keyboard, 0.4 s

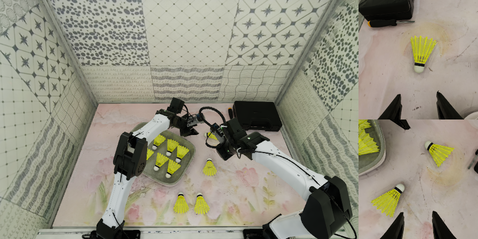R 191 732 434, -13 88 46, 81 -17 56, 37. L 84 787 581, 72 68 17, 9 16 -98, 45. Camera 878, 0 77 64, 100 0 0

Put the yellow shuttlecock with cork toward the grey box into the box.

L> d32 f37 w8 e3 l1 x3
